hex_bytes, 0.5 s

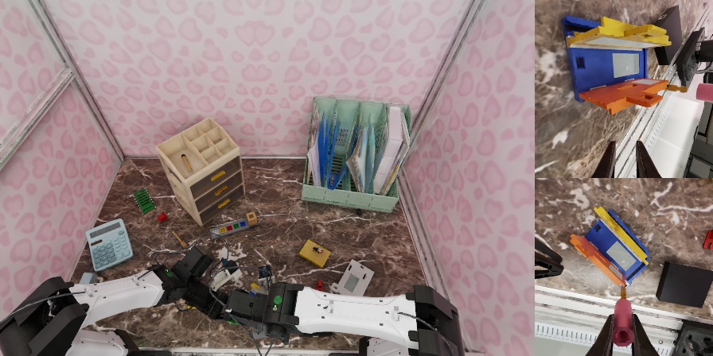R 4 785 194, -4 97 23, 98 0 20, 19. L -103 848 222, 71 67 -24, 54 -73 -43, 20. Camera 912, -1 77 63, 100 1 0

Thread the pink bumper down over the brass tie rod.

7CB7F58DC80981D803F40800800800800800800C85
